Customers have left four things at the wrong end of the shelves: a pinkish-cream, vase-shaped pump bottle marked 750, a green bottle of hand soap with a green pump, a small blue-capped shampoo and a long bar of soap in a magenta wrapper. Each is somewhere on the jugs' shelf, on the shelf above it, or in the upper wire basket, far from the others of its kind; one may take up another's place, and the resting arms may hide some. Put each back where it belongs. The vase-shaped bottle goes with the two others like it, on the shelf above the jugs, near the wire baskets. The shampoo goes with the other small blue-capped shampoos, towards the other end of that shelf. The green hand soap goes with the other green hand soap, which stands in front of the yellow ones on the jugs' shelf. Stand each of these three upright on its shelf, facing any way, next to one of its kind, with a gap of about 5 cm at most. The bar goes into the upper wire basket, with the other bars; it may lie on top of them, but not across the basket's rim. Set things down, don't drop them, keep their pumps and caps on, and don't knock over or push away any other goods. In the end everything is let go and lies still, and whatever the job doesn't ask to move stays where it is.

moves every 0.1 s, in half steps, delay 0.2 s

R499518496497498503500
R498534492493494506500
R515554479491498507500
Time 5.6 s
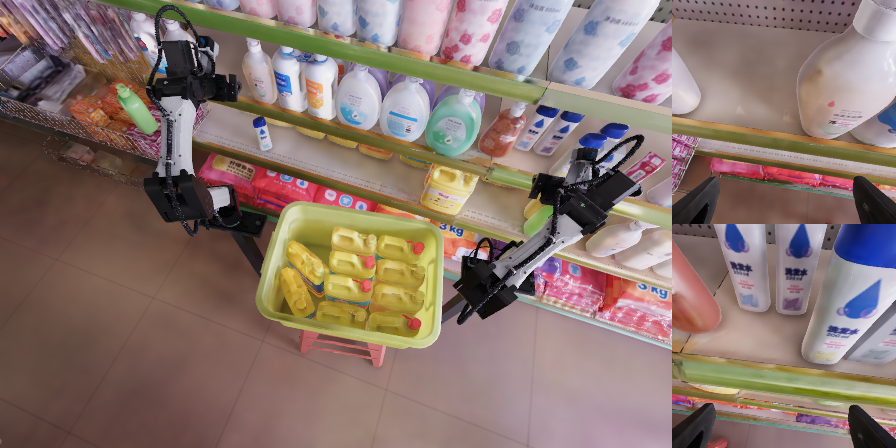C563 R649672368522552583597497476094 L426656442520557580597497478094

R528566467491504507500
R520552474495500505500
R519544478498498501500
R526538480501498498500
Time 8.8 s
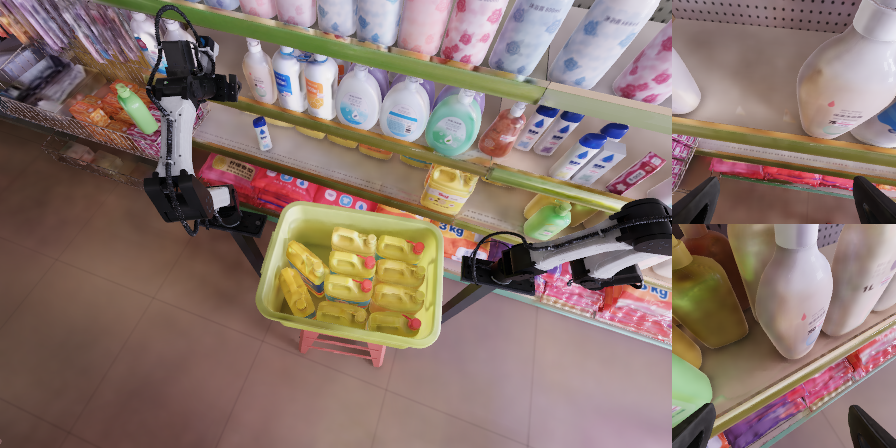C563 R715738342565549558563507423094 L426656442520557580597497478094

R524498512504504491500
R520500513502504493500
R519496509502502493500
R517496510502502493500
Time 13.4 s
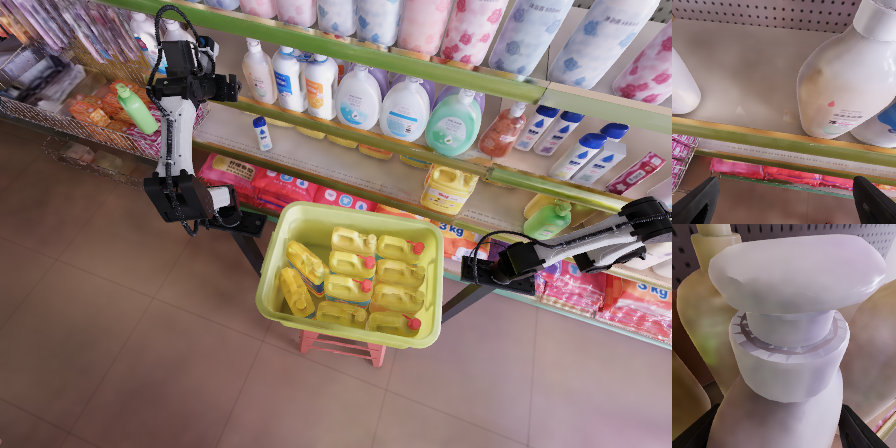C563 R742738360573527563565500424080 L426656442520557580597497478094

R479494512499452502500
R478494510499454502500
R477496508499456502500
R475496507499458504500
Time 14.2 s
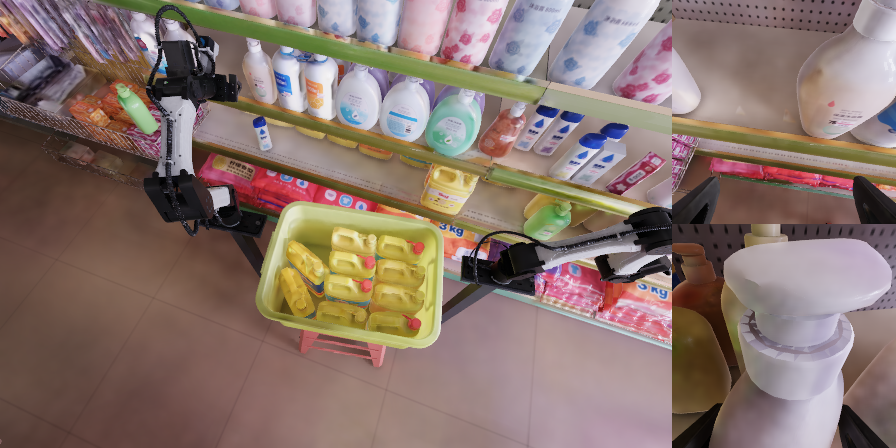C563 R742738361548527583587498450080 L426656442520557580597497478094

R485504500502478506500
R487504499502484506500
R485504500502488506500
R485504500504492505500
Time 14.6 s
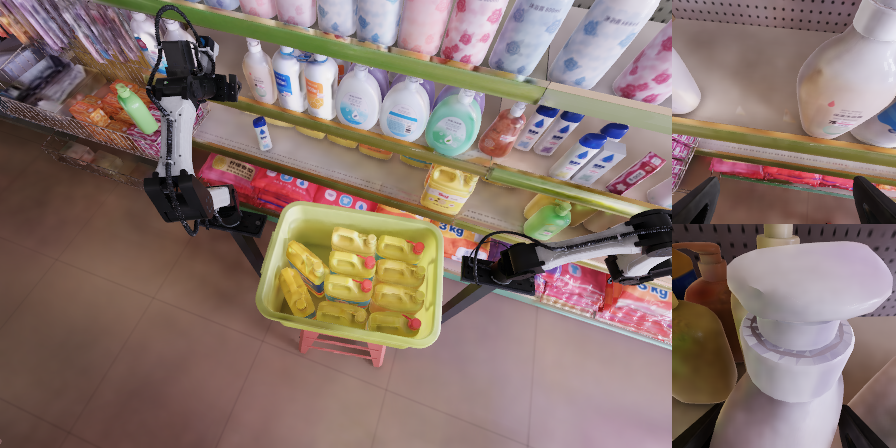C563 R742738361541527587591498458080 L426656442520557580597497478094

R485504498504492505500
R485504498504492505500
R485504498504492505500
R485504500504494505500
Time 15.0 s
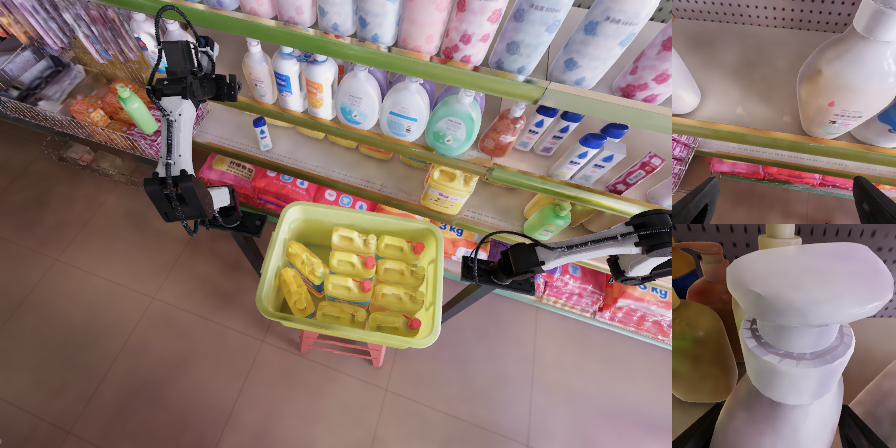C563 R743738361541527587591497459080 L426656442520557580597497478094

R485504500502494506500
R488506501502496506500
R490506503502498506500
R492506502502500506500
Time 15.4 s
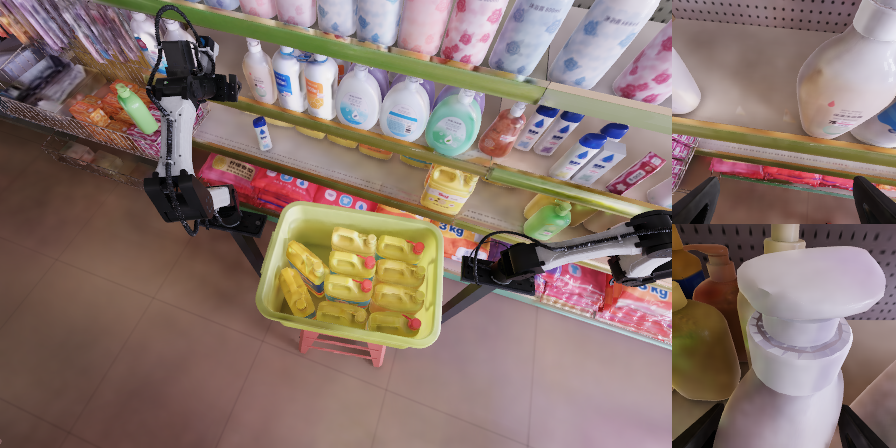C563 R742737360538526589592497461080 L426656442520557580597497478094

R494506502
R494506502
R494506502
R494506502
R494506502
R494506502
R494506500
R496506499
R496506499
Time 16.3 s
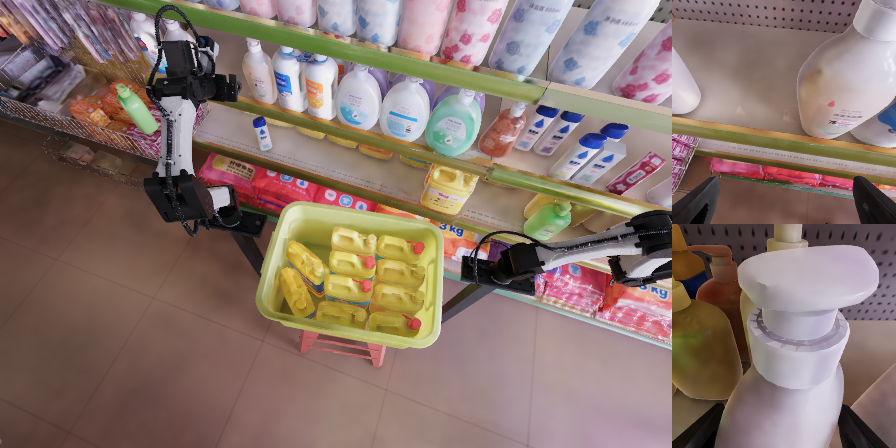C563 R741737360538526589592498461080 L426656442520557579597497478094

R496504501
R498504501
hold
hold
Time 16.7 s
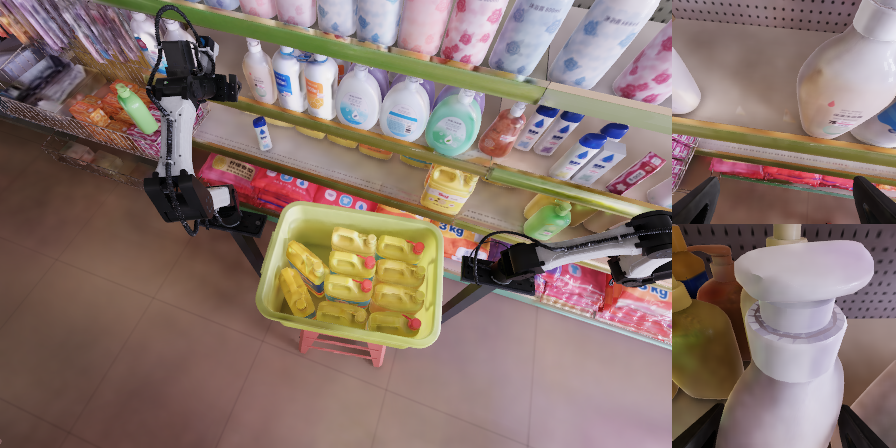C563 R741738360538526589592500461080 L426656442520557579597497478094

hold
R498504499498506501509
R494506500499510502509
R498502499498514501505
R508492500497514497500
R513486502498514494500
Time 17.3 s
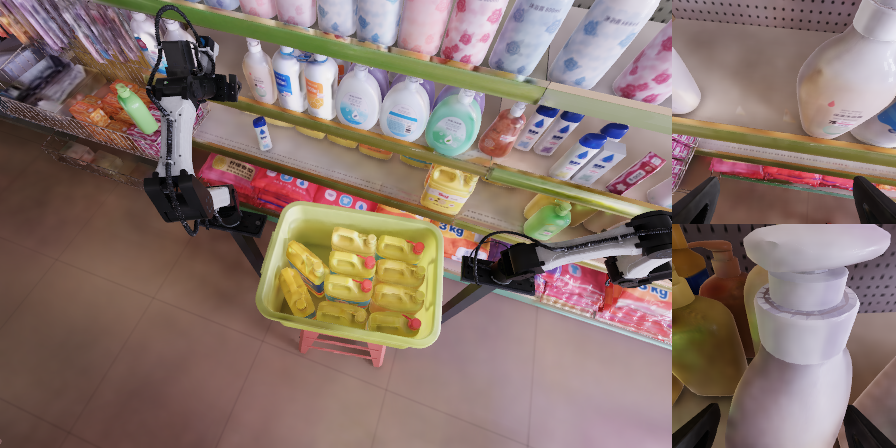C563 R739740360540528588591503458088 L426656442520557579597497478094

R518480505498514492500
R521476507497514488500
R523474508496514487500
R526470509496516485500
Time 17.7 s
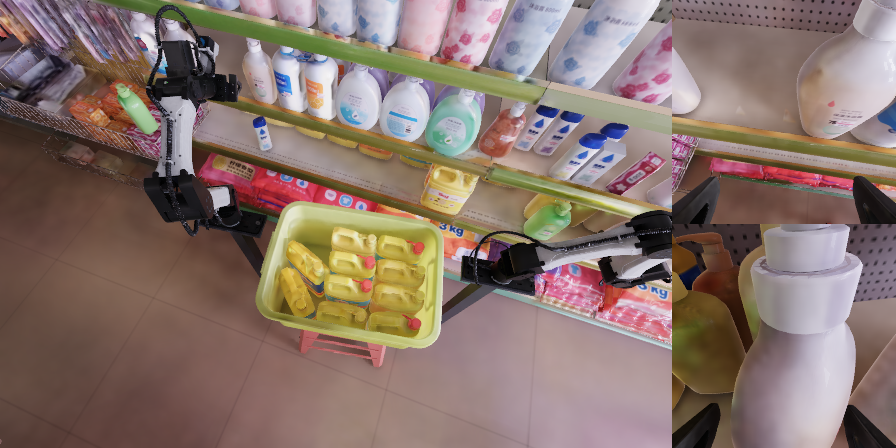C563 R738741359543530585588507453088 L426656442520557579597497478094

R527468509497516482500
R527466509497516482500
R529464506496516480500
R529464506496516480500
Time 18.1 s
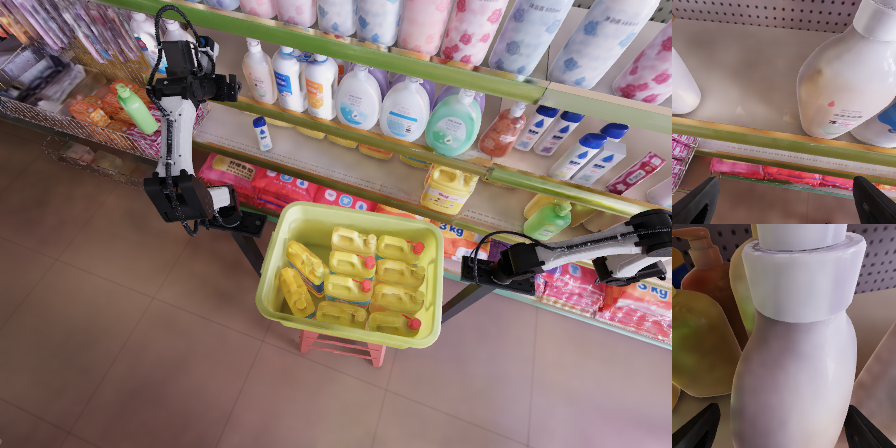C563 R738742359548531582584508447088 L426656442520557579597497478094

R529462506496516480500
R531460506496516480500
R531460506496516480500
R531458506496516480500
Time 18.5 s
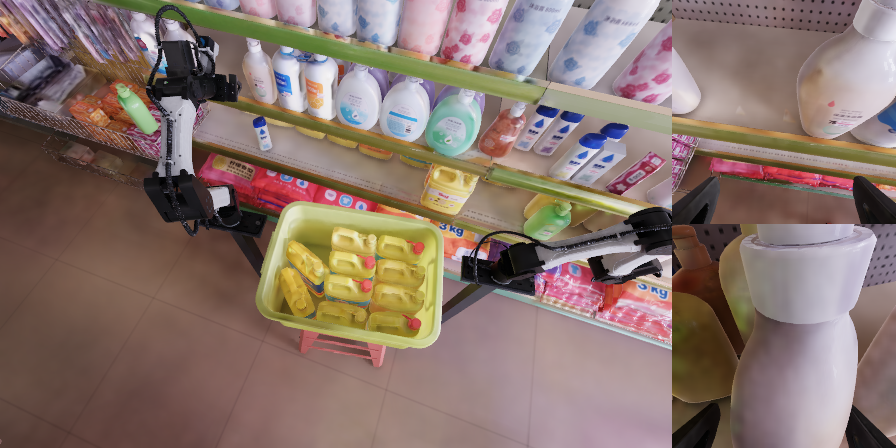C563 R738743359553532578581508442088 L426656442520557579597497478094

R530456504496518478500
R532454503498518478500
R532452503498520478500
R535450505497520476500
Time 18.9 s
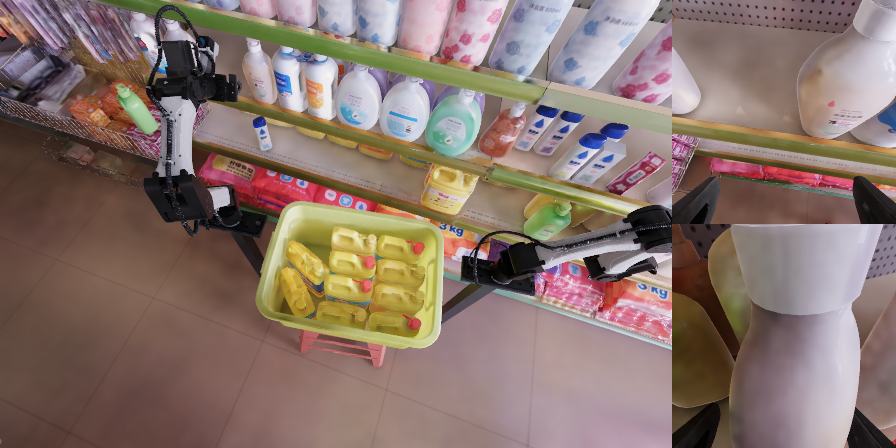C563 R737744359558534574577509436088 L426656442520557579597497478094

R536448502497520476500
R536448502497520476500
R535448500497520476500
R537446500497522476500
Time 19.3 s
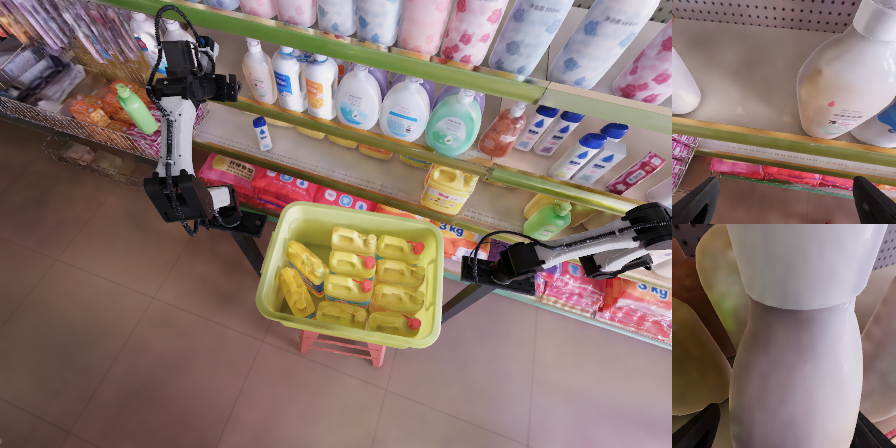C563 R738744360562535570572509431088 L426656442520557579597497478094

R537444500497522476500
R539442499497522474500
R539440499499524473500
R539436499499524473500
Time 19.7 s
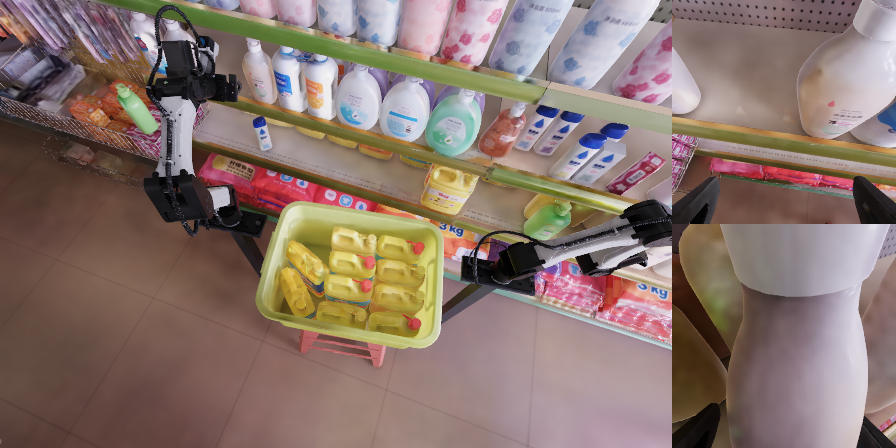C563 R738746360567538564567508426088 L426656442520557579597497478094

R539436499499524473500
R538436502499520473500
R537434504499518473500
R535432505500514471500
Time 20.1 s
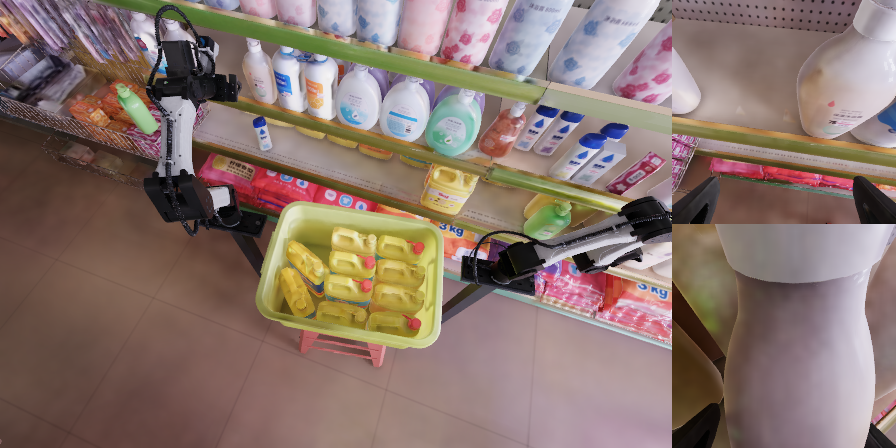C563 R738746360571539558560508421088 L426656442520557579597497478094

R534432503500510471500
R538432504500506471460
R541432505500504471460
R543432511502500470460
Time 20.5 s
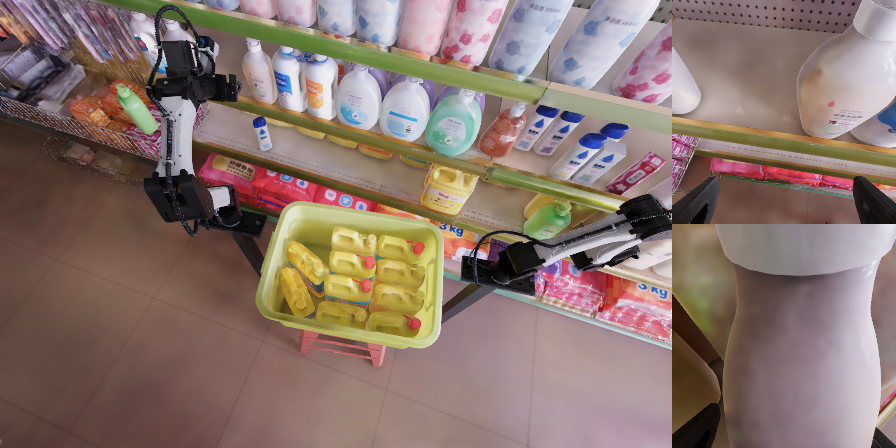C563 R738747360574540554556506418070 L426656442520557579597497478094

R544432510502500470460
R544432510502500470460
R544432510502500470460
R546424516501494466490
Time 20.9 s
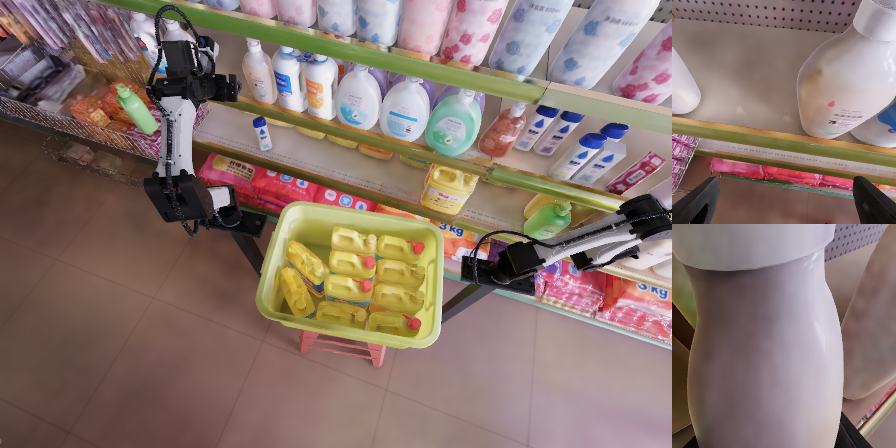C563 R738747360574540554557507418065 L426656442520557579597497478094

R547416520502486464490
R549410519502482462490
R550406515503478460490
R547402512503476458490
R544396508504478455490
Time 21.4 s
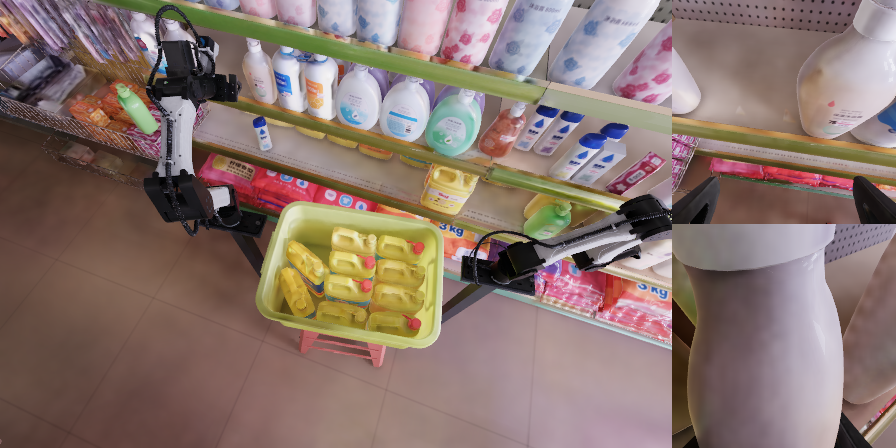C563 R738747361571540558560508421065 L426656442520557579597497478094

R545394506503482453490
R549392503503486451490
R551392504503490451490
R554392506503492451490
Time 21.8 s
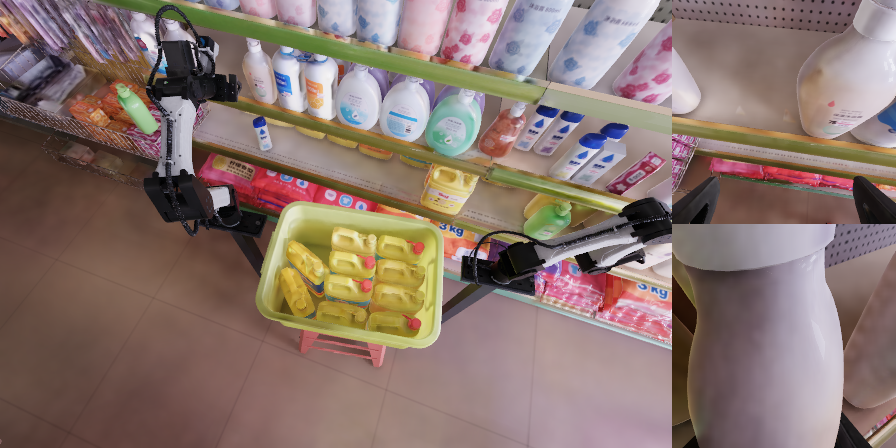C563 R738747360567540563566509425065 L426656442520557579597497478094

R555392505503494451490
R556392507503494451490
R556392507503494451490
R556392507503494451490
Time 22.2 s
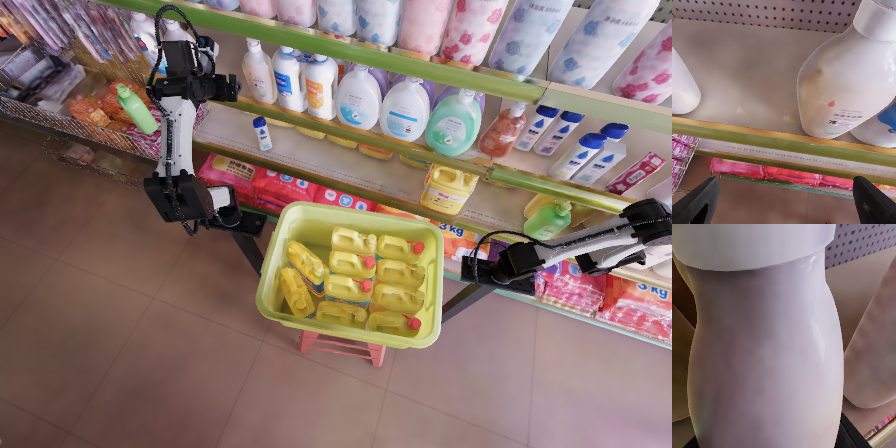C563 R737747360566539564566509426065 L426656442520557579597497478094

R554394506503496451490
R551396504503498453490
R546398501503498453490
R540404501504500455490
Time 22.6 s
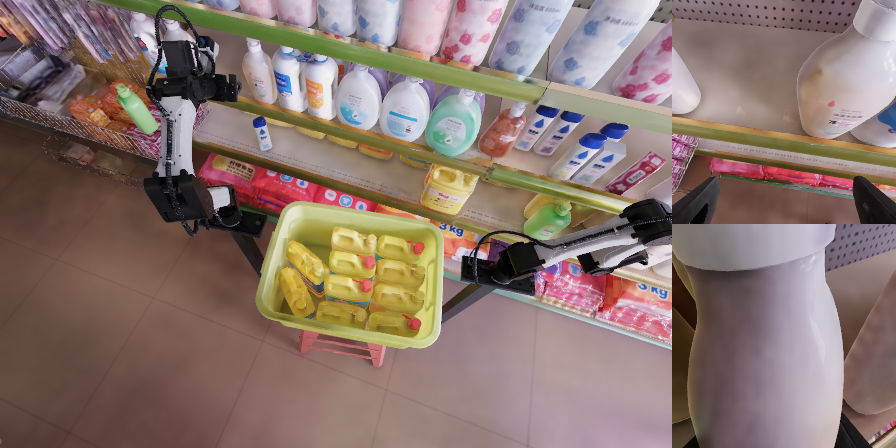C563 R739746361565539565568508427065 L426656442520557579597497478094

R534408501503500460490
R530412504504500462490
R528420504504500463490
R524434504503500468490
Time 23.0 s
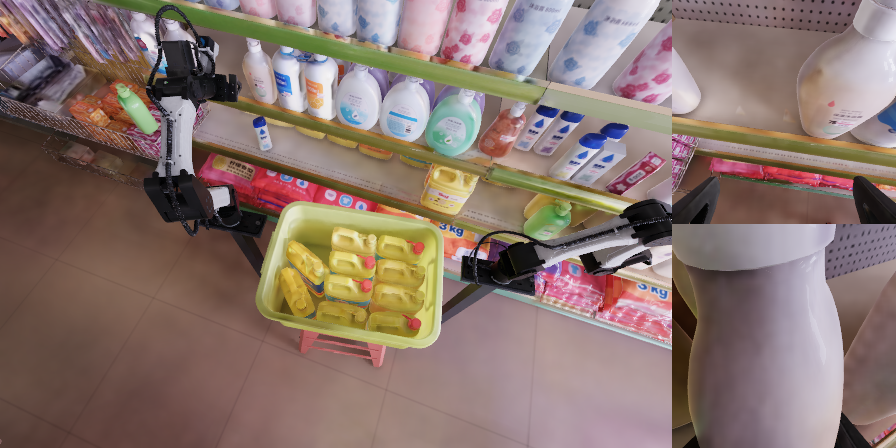C563 R741742361567535566569505428065 L426656442520557579597497478094

R515454502503500474490
R511468501501502483490
R508476500501502487490
R506484500502502491490
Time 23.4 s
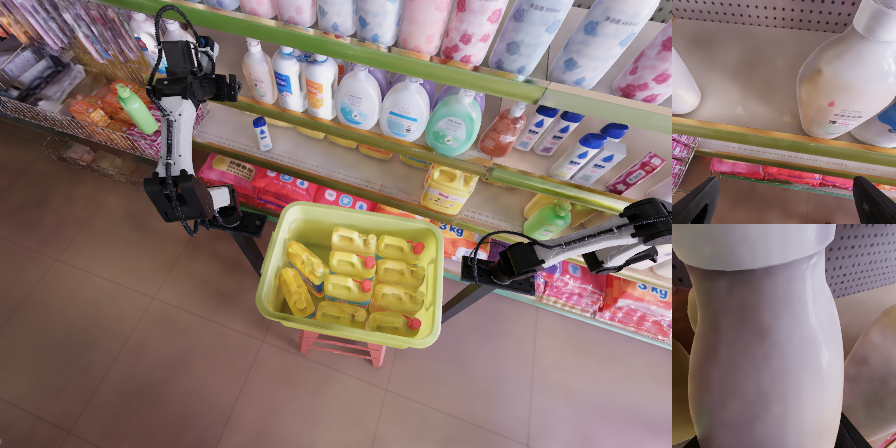C563 R743736361569528567569499428065 L426656442520557579597497478094

R504490499500502494490
R504494499
R504496499
R502496499
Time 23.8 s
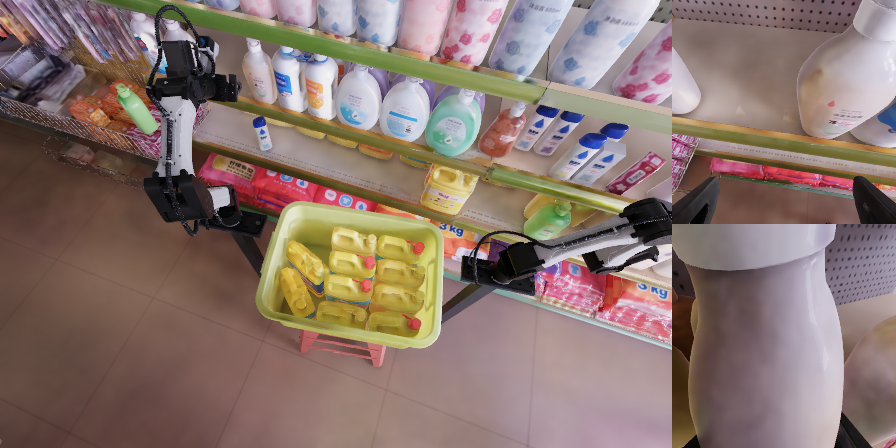C563 R744735361570526567569498428065 L426656442520557579597497478094

R480516495499500511490
R457536494496498524490
R450542493495496526490
R448546492494496531490
R450548491495496533490
R447548490495494535490
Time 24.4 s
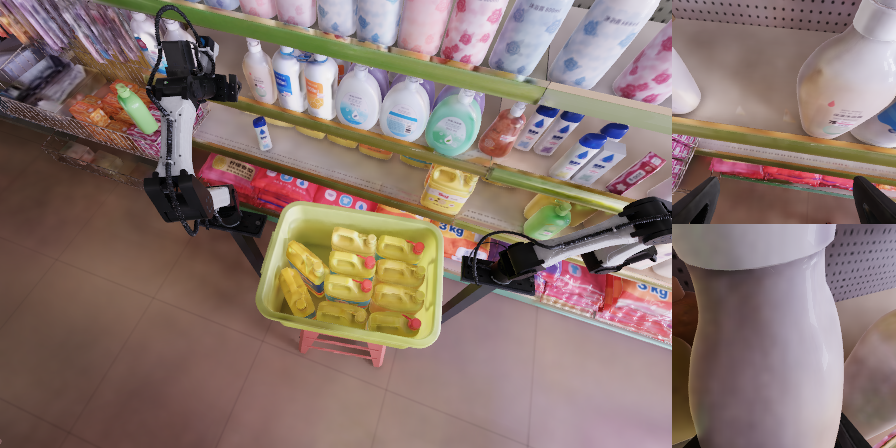C563 R741736361569529567570500428065 L426656442520557579597497478094

R445548491495494535490
R443550491495494535490
R440554492495494535490
R446564494497494532490
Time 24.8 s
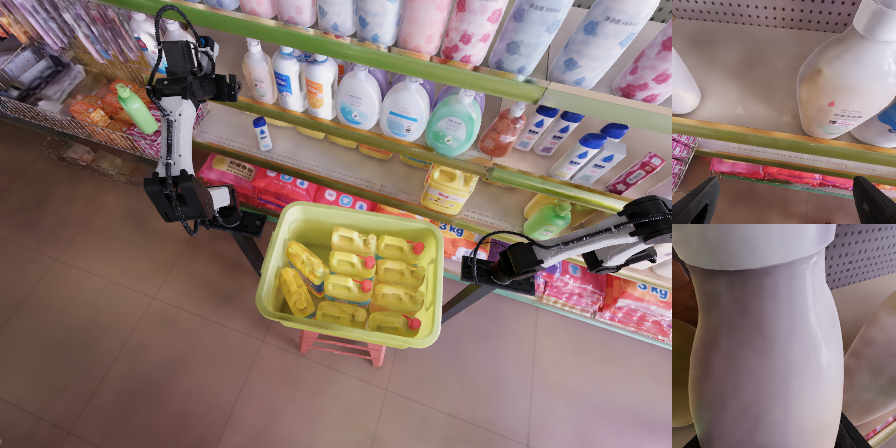C563 R737738360566536566570503428065 L426656442520557579597497478094

R455574494497494528490
R465572495500494523490
R472576497500494521490
R469584500500494521490
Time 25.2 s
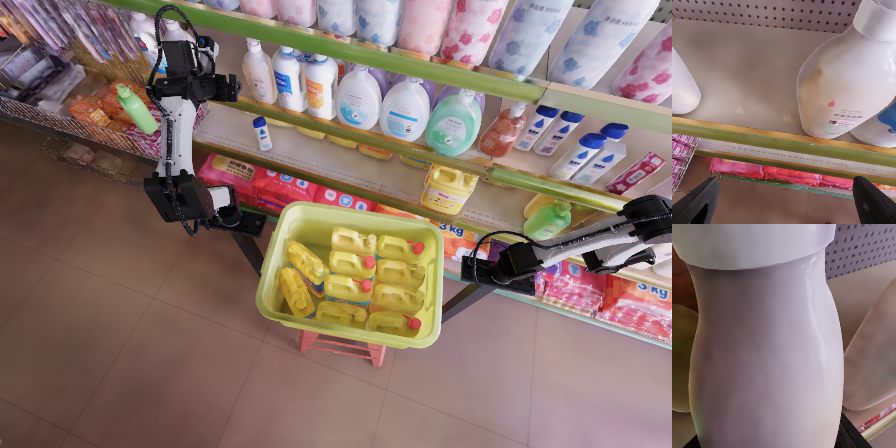C563 R736740359564540565570505428065 L426656442520557579597497478094

R467588501500494523490
R465582502502494520490
R467572501501494518490
R471560502502494516490
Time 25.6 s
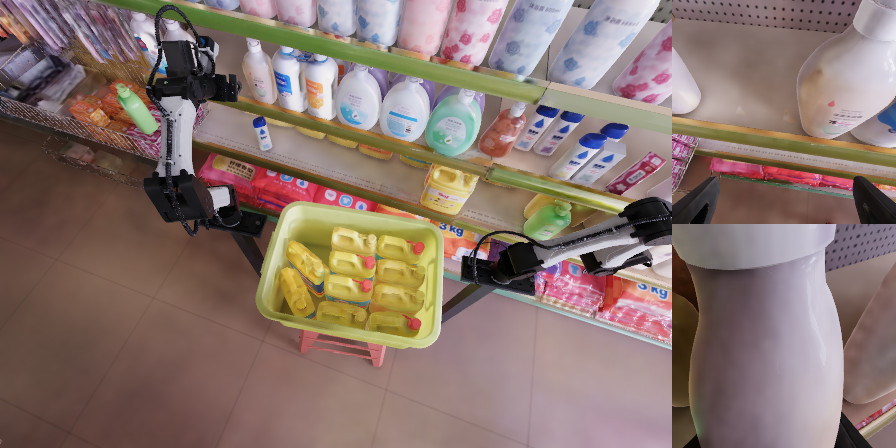C563 R735745358563543565569507428065 L426656442520557579597497478094

R473552501502494514490
R485536500500498508490
R495526497499500504490
R493528498500500506490
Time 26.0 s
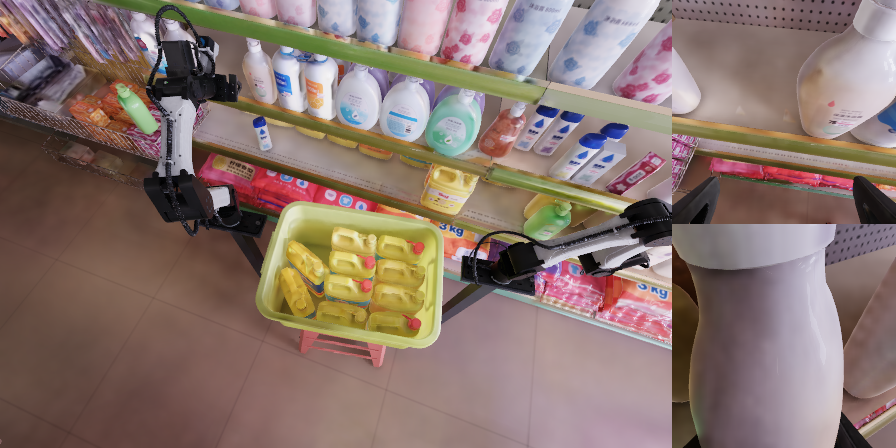C563 R735746358563543565569507428065 L426656442520557579597497478094

R491530496498500509490
R489532497498500509490
R485534498499500511490
R485534498499500511490
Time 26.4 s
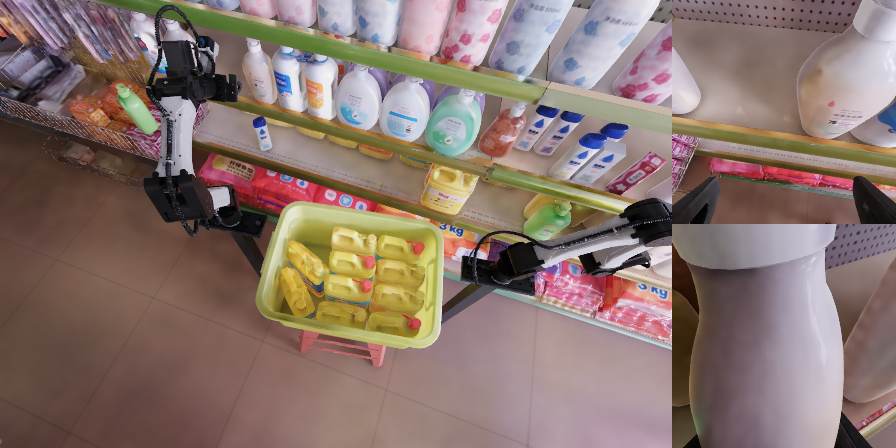C563 R736745358564542565569506428065 L426656442520557579597497478094

R485534498499500511490
R485534498499498511490
R485532498501498510490
R485530500500498508490
R487526499500500508490
R489520499500500508490
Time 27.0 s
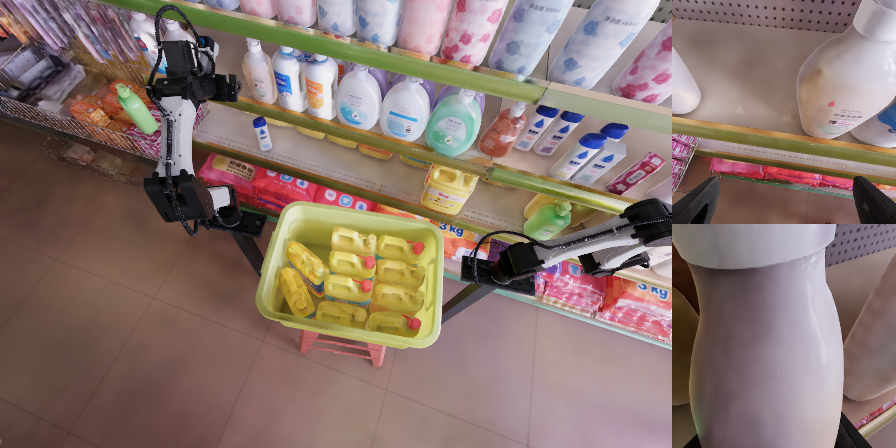C563 R735746358563542565569506428065 L426656442520557579597497478094

R489520499500500508490
R489518499500500508490
R489518499500500508490
R489518499498500509490
